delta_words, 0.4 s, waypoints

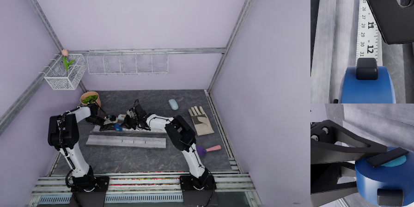R -227 773 440, -87 50 -2, 50 87 -4, 0. L -282 819 456, 70 71 2, -1 4 -100, 28. Camera 877, 0 77 63, 100 0 0

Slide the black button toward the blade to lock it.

R left 27 up 7 away 6 tipaway 3 cw 1 tipleft 2 L left 30 down 3 near 5 tipnear 2 tipleft 1 close 28
